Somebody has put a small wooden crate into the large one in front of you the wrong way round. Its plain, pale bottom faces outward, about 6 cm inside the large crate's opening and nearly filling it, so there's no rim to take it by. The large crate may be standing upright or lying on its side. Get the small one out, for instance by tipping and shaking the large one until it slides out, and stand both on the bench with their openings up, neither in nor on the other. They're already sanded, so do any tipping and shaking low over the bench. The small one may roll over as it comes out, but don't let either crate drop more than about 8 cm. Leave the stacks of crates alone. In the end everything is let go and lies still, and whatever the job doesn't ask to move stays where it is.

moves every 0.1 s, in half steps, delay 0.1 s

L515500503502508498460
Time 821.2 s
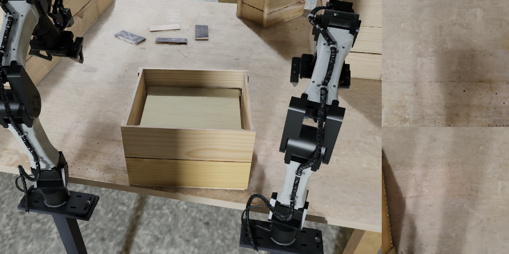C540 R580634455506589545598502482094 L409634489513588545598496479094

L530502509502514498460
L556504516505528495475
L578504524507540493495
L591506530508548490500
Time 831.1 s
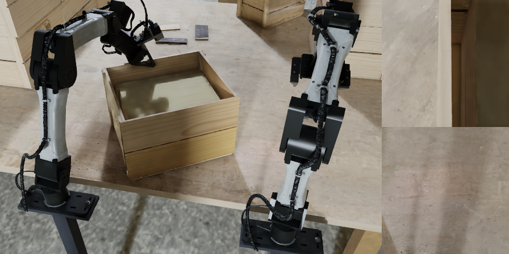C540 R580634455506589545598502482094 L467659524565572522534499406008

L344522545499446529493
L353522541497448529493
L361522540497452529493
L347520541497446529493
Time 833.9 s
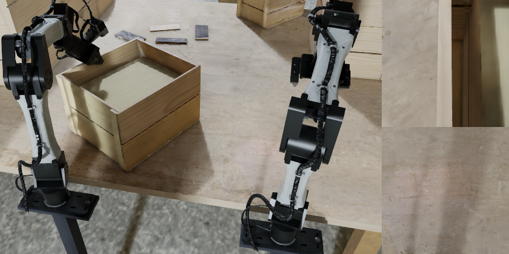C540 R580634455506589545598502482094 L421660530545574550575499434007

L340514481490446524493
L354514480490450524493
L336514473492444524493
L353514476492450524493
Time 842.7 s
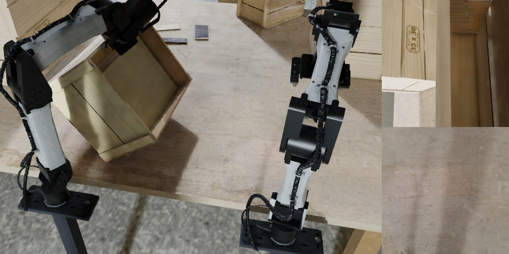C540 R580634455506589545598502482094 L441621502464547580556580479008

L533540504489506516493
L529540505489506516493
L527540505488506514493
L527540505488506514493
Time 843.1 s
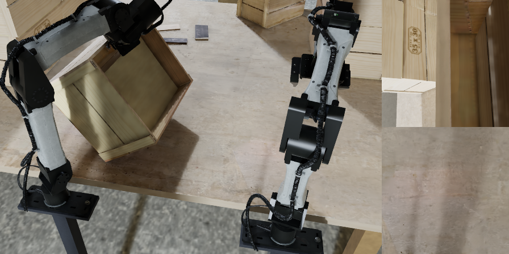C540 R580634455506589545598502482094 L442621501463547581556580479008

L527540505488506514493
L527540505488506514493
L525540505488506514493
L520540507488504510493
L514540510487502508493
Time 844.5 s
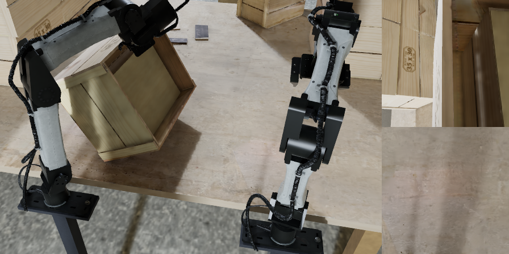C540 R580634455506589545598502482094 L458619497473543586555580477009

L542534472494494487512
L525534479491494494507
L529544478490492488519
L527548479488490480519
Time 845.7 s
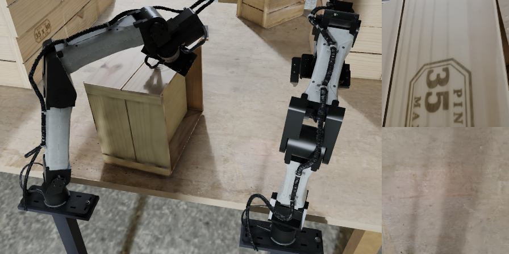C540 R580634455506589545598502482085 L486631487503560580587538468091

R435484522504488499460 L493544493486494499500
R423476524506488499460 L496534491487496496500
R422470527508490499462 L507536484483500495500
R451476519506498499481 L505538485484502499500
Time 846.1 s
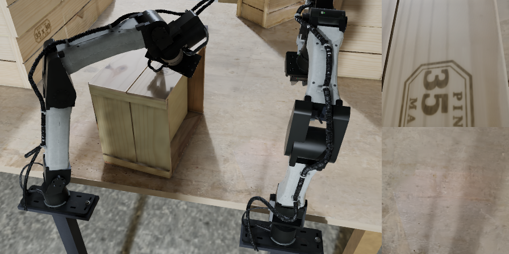C540 R566632459500588548600503494010 L489632487508561579590529469093

R453482521506498499500 L507532484481502495500
R447484522506498499500 L507528482478504492500
R426478530508492499500 L509522482477504488500
R448478526508496499500 L505532483479504494500
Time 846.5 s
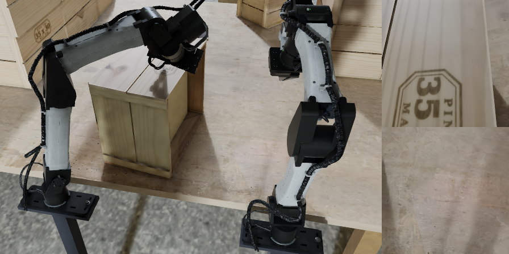C540 R557631461497588548600503499003 L491630486513561578592521468093

R453478529508498499500 L494528487476504490500
R447478530510498498500 L482522491473504487500
R425476536512492500500 L476510492472504481500
R446480528510496500500 L475516495475502488500
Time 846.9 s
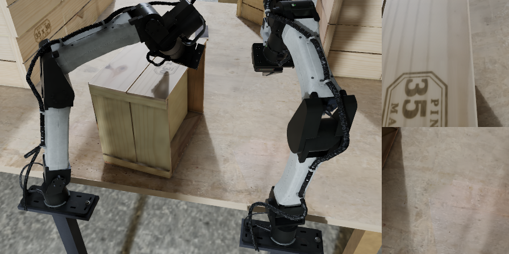C540 R546629464494587549600503506003 L492627485521562575593511465093

R449480532510498500500 L464524501473502489500
R443478535512498500500 L456532504469504487500
R424478540514492499500 L443534509466504484500
R445482533512496500500 L454542502470506491500
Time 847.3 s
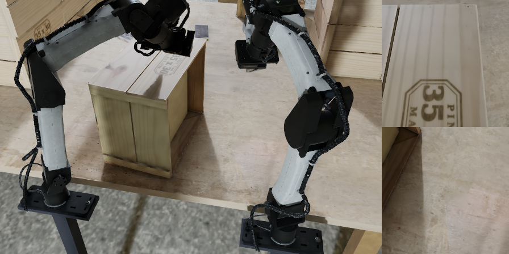C540 R533628467490586550599503514003 L485620488529562573594494467093

R445484535512496500500 L453550500468510492500
R440482538512496500500 L448558506464514490500
R421480543514492501500 L429564513459514489500
R439484536513494502500 L450558503464514494500
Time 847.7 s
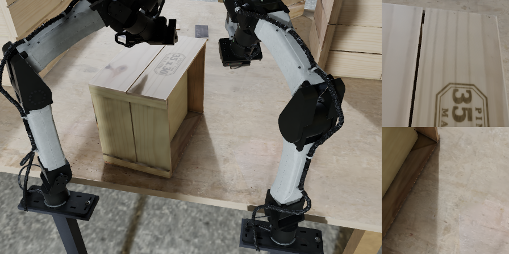C540 R523628471487585551598502521003 L474618493535564569594481470093

R441488535513496502500 L457554496466520490500
R437486536514494501500 L457560496463522488500
R418486542514490501500 L438562505461520485500
R437490536513494502500 L455558498465520488500
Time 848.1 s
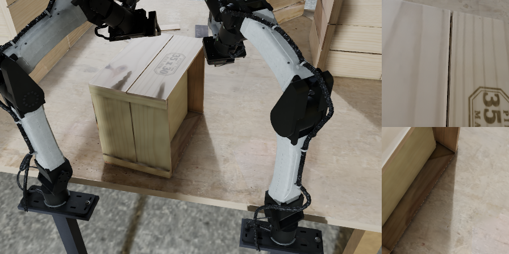C540 R512628475484584552596502527003 L462617497540565565592471472093

R440494538513494502500 L468558490467524486500
R445494535513494502500 L475562484465526484500
R437490536515494503500 L470564489465524484500
R441492533513494502500 L472560489465522484500
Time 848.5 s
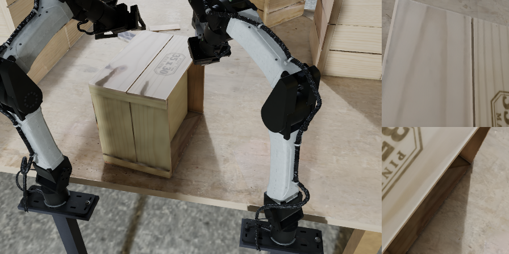C540 R503630478481583553595502533003 L453616501547564561588461472093

R451492529513496502500 L484560479467524486500
R460490528511496502500 L493566475465524486500
R468490524511498502500 L499570472465522486500
R471490522511498502500 L503572471463520487500
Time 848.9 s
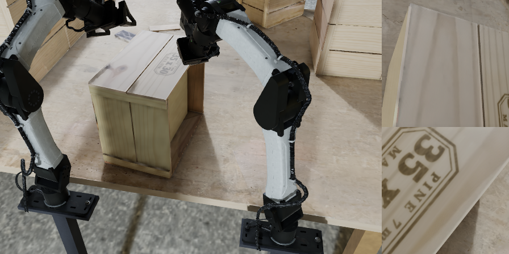C540 R498631481479582553594501535003 L449616503554562558584455470093

R473492519511498502500 L503574471463518487500
R473492519510498500500 L503568473465518486500
R471494520510498500500 L501570473463518487500
R471496522508498501500 L502568475465516486500
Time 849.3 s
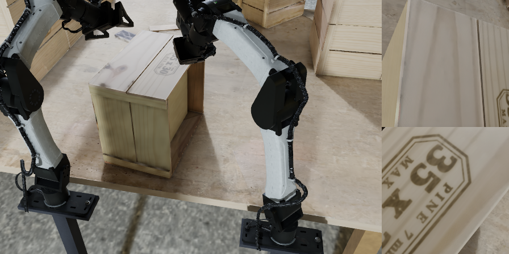C540 R495631482477581554593501537003 L448617503558561554581450469093

R479494518508498501500 L505568475466516490500
R485490517508500501500 L509570474466514492500
R488486512508500501500 L511568473468514494500
R488486512508500501500 L509568474468512494500
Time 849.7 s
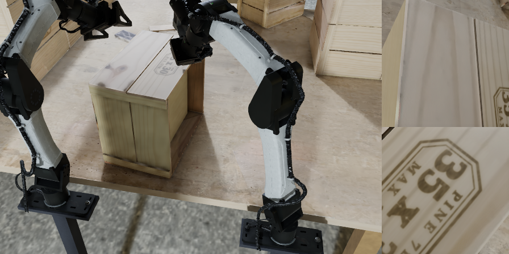C540 R493632482477581554593501537003 L447617502561560552579447469093

R490490512508500501500 L508568476469512496500
R490492510508500501500 L508566476469512496500
R492494510506500501500 L506554479473510495500
R493498507 L509540482479510496500
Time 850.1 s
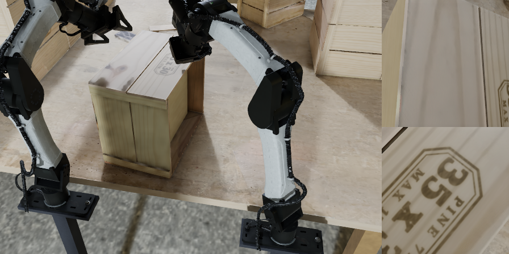C540 R493631483477580556593501537003 L447621501562563548578445471093

R497500507 L508526490485508497500
L507514495491504498500
L504506497
hold
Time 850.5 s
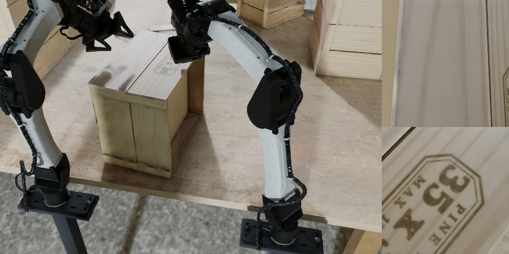C540 R492631484477579557593501537003 L448626499564565540576442472093

hold
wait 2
R498498498 L492510503494502487500
R493500497500498500500 L485524505485506472500
R493506497 L489540504487504474500
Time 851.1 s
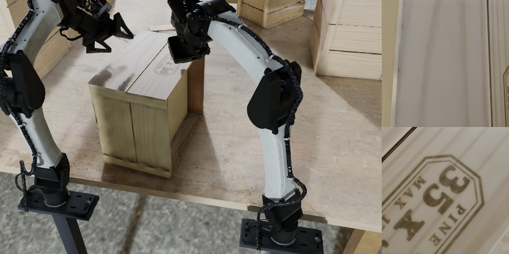C540 R492631484477579557593501537003 L447628499567565537574437476093

R495512497 L505542503499506482500
R498518498 L520530500508508488500
R502524498 L524508500517506493500
R503520495 L526482499521506494500
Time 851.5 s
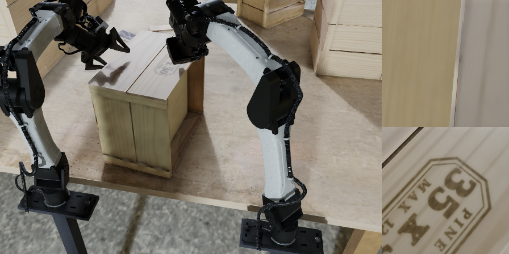C540 R491633485477579556593500538003 L446641499570564531570431483093

R503512493 L528470497519504494500
R511522484493498495500 L526464497517504493500
R519536472483498487500 L526466495513504492500
R529562460472498479500 L534456486512510486500
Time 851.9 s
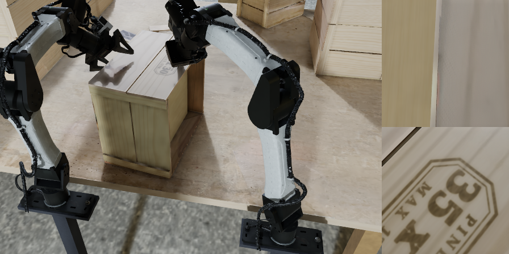C540 R490634485476578557593501538003 L449639498572561532569431478093

R537590448460498471500 L542446476512516479500
R537588448462498472500 L536450477511514482500
R552590442460498471500 L553434468512518479500
R569596432456500470500 L573416454512524475500
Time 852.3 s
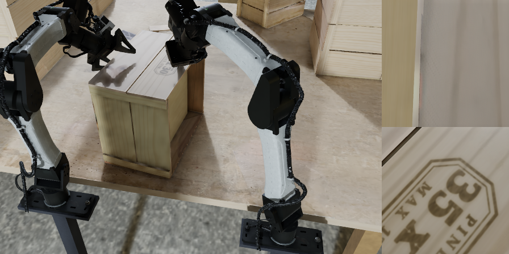C540 R490634485476578557592501538003 L450639498573561531567430477093

R570596430456500470500 L576412451511524473500
R589596419454498470500 L592400446509524472500
R583596424454498470500 L584404448509524470500
R597594419452498472500 L593396442505522471500
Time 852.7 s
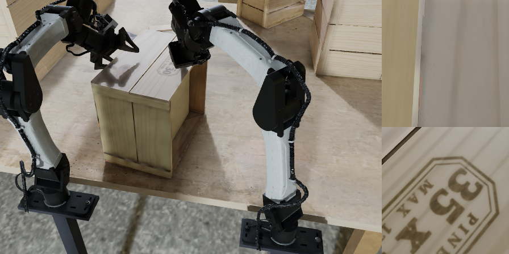C540 R494634483477578558592499538003 L454636497573561531568431476094

R582596426452500472500 L580410447505522471500
R591578430462500481500 L591406444501518471500
R596562435471498487500 L601406443497516472500
R599536443482498493500 L611408441497514474500
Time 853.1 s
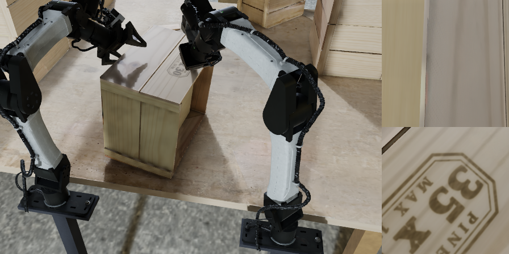C540 R501634481477578558593499538003 L460631495574560531567430475094

R591508453492498499500 L610416445495512474500
R567492465499496504500 L590434457492508477500
R564480464499494506500 L579446465488504480500
R569474457499494506500 L577454467488502482500
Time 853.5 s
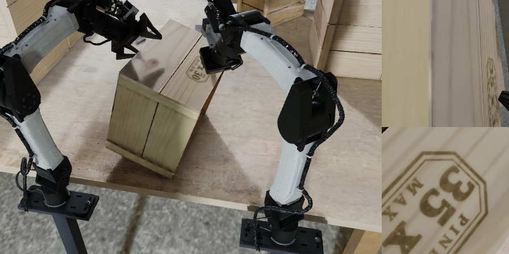C540 R514634477480579558593498536003 L472623490577556530563427474094

R580476451497494505500 L581456467491502483500
R558492451492494503500 L568462471493504485500
R557498445490492502523 L562468474493504485500
R560502442488490502523 L557472479494502487500
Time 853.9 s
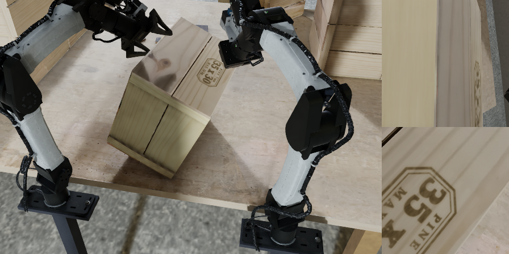C540 R526628475479576561593497536014 L480619487578554531561424477094

R579498441488492502512 L559474479494502489500
R557498445491492504500 L554476482496504489500
R546496441491490504524 L548478483496502489500
R540494444491488506524 L541480488496502491500
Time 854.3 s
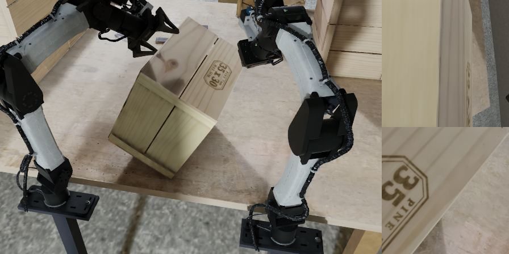C540 R538626471480577560594497535037 L484618485579553531560423479094

R547492445491490506512 L539482489499502492500
R541486448493492507500 L537482489499502492500
R525480449497490507500 L533484492499502494500
R513480451498490509512 L528486495
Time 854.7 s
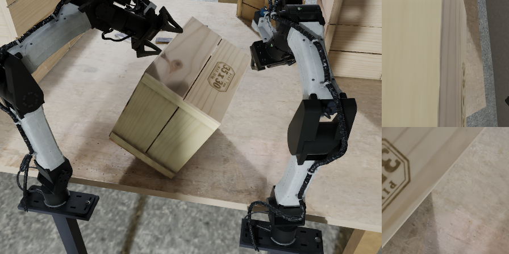C540 R547626469481579558594497535049 L487617484580552530559422479094

R510482453498490509512 L524486498
R506486458498492509506 L520488498
R505488460498492509500 L518488499
R503488461498492509500 L518488499
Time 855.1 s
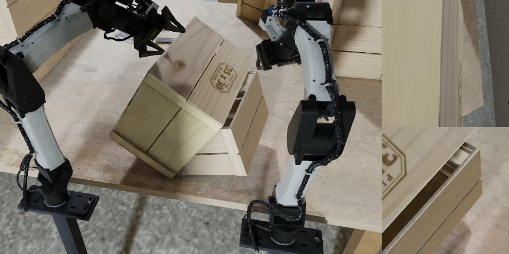C540 R551624467480579558593498536060 L488617484580552529558421479094

R505486460498494509500 L518488499
R503486463498494509500 L518488499501498496500
R498490466498494509500 L516488501
R490494467498494509500 L516488501
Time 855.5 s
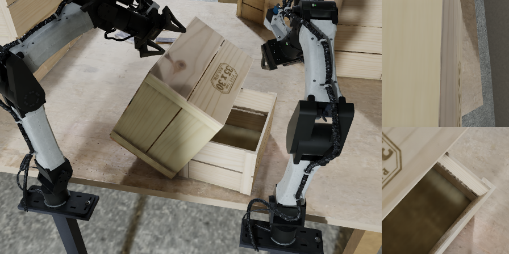C540 R553623465480579558593497536060 L489616483581552529558421479094

R486496470498494509500 L514488501
R487496472498496509500 L509490502
R487496472498496509500 L503492506
R489496472498496509500 L499492506
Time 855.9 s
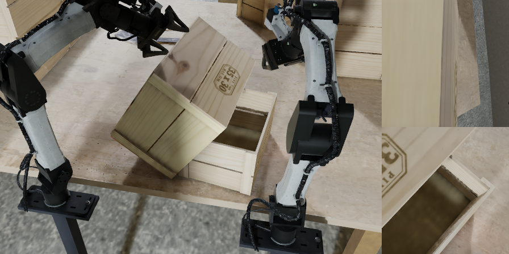C540 R553623465479579558593497537060 L491616483581551529557421480094

R489496474498498509500 L499492506
R494498481497498507500 L499494506
R496502491 L499494506
R500506498 L499494504
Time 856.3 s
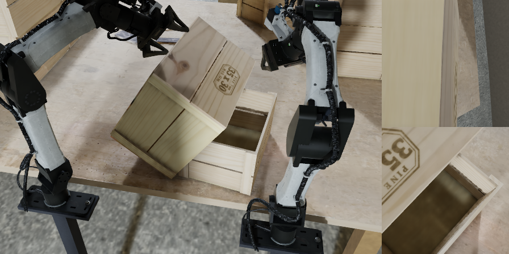C540 R552622462476578557592500539060 L490616483581551529557421480094

R500506502 L501494504
R501504504 L500496502
R503504504
R503504504
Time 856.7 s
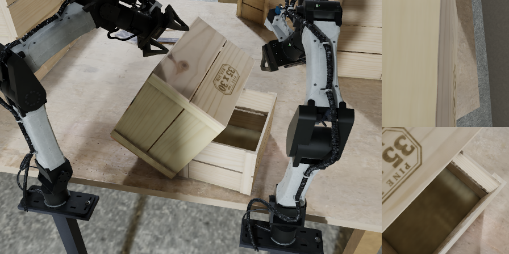C540 R552622461475578557592501539060 L491615484581550530557420480094

R503504504
R501504504
R501504504
R501504504
R501504504
R501504504
R501504504
R500504502
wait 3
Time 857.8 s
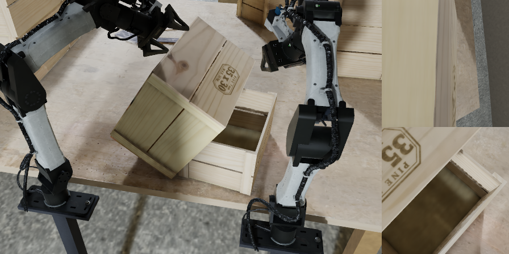C540 R552622461475579556592502539060 L491615484581550530557420480094

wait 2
L483504505
L467510510502500502500
L442520515503504504500
L423528514503508508500
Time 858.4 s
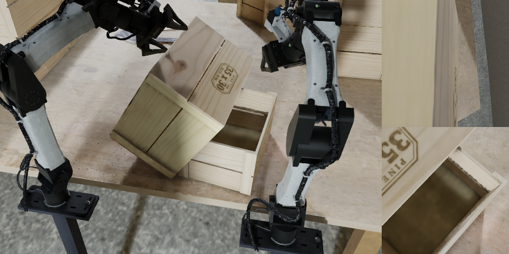C540 R552623461475579556592502539060 L488616486581550531557421479094

L416532509503512508500
L418538499501516508500
L442538484499518506500
L453540476499520504500
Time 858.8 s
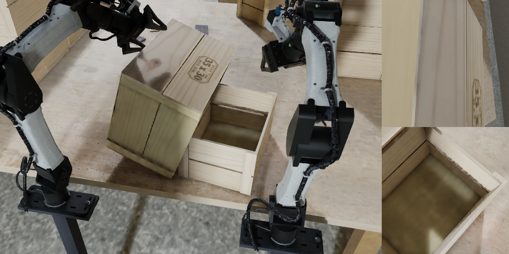C540 R552623461475579556592502539060 L471621495576553538563425478094

L454540474498524502500
L468532469496524499500
L470532469495524497500
L475530466497524494500
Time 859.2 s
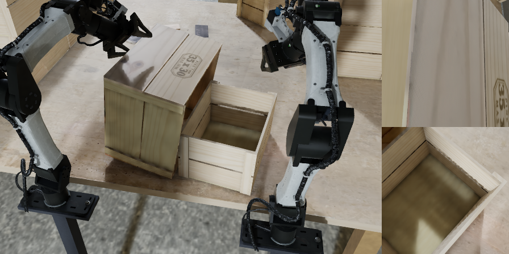C540 R552623461475579556592502539060 L461627498573556539567430476094

L477530466497524492500
L482526467496524491500
L491516465496522491500
L498510466496520489500
